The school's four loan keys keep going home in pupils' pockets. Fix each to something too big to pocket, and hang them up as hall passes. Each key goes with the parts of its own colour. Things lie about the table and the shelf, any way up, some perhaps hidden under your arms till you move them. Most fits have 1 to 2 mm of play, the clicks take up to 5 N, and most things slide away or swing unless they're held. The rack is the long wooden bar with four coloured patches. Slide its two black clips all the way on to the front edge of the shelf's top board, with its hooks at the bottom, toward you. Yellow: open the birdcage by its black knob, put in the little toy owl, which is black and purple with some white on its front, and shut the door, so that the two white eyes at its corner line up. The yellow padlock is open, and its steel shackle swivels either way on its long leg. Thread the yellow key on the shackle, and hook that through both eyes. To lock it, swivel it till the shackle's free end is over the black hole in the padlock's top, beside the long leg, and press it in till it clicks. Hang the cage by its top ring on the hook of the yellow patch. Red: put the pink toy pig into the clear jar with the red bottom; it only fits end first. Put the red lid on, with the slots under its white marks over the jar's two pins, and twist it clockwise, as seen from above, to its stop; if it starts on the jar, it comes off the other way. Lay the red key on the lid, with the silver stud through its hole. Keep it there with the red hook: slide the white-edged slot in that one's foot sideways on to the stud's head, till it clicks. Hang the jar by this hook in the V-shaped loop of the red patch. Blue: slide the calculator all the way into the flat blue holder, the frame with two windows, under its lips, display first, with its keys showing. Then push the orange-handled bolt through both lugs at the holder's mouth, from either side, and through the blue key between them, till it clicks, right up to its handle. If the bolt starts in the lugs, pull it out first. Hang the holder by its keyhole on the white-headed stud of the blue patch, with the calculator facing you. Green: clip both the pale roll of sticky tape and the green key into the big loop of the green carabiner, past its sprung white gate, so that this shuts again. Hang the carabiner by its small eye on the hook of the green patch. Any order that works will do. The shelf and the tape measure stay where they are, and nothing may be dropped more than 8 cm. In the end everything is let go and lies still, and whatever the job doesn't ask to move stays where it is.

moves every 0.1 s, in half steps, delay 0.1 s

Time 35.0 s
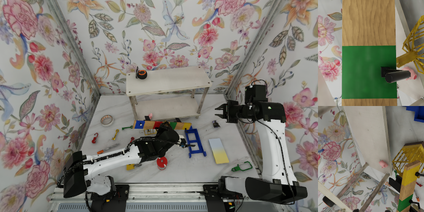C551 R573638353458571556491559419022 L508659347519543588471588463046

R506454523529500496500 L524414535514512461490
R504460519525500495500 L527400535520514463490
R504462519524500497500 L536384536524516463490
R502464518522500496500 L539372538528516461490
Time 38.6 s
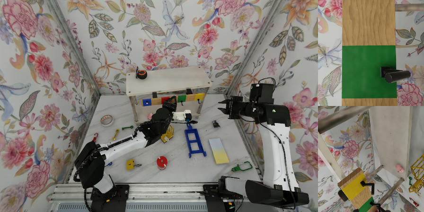C551 R575631357461563567491570429022 L520635372539502592500600497046

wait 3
L499500504
L498500511
L496500517
L495498518502498501490
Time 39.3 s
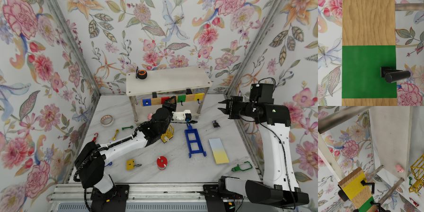C551 R575631357461563567491570429022 L520635372539503592500600497046

L500500514
L504500508
L508498506
L508498506
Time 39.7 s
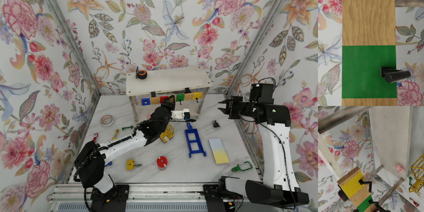C551 R575631357461563567491570429022 L518636374538503593500600497046

L508500506
L508498506
L507498507
L507494504
L503490502
L500488500
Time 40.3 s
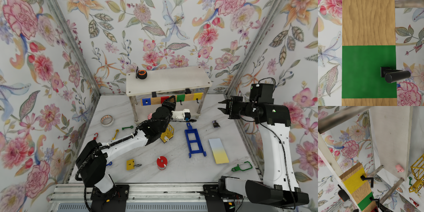C551 R575631357461563567491570429022 L519637374538504592499600497046

L500490500
L500492500
L500494500
hold
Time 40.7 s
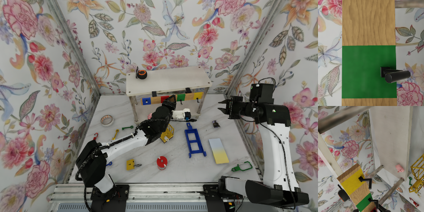C551 R575631357461563567491570429022 L519636374538503592499600497046

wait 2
L499498504
L500500507
L498500513
L497502515
L499504516
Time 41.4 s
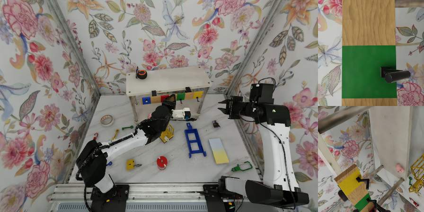C551 R575631357461563567491570429022 L519635375538502593500600498046

L500504514
L500502514
L500502514
L500502514
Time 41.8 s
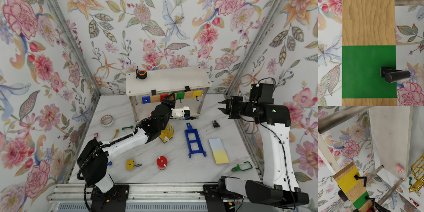C551 R575631357461563567491570429022 L519635377538502593500600498046

L500500500
L500500500
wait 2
L499502497
L499504494
L499506494
L500508493
L499508494
L499508494
L499508494
L499508494
L499508494
L499508494
L499508494
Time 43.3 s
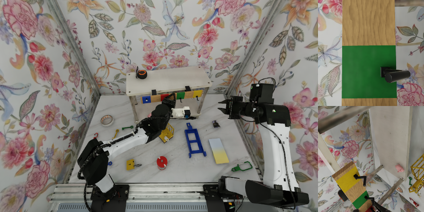C551 R575631357461563567491570429022 L519635377538502593500600498046

L498508496
L498506496
hold
hold
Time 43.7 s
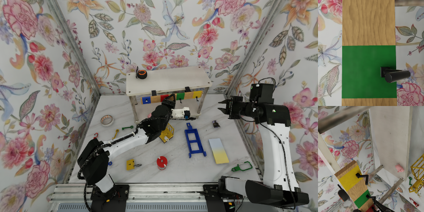C551 R575631357461563567491570429022 L519637377538502593499600498046

L498498499
L498496499
L498496499
L498496499
L498498499
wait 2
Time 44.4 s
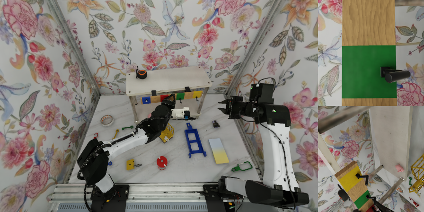C551 R575631357461563567491570429022 L519636377538502593500600498046

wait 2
L501502503
L501504506497502501490
L502504508
L502502508
L501500513
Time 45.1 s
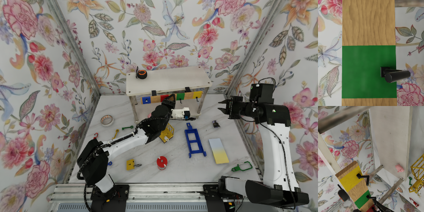C551 R575631357461563567491570429023 L519637377539503592499600497046

L499498516
L498498518
L498496521
L501496517
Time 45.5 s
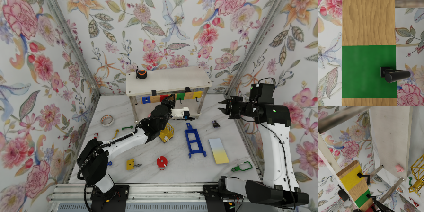C551 R575631357461563567491570429023 L519637377540503592499600497046

L501498517
L502498516
L502498516
L503498514
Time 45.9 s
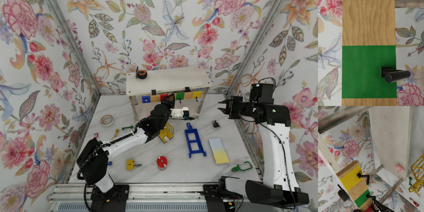C551 R575631357461563567491570429023 L518637378540503592499600497046

L503498514
L503498514
L505502511
L504502505
L503502502
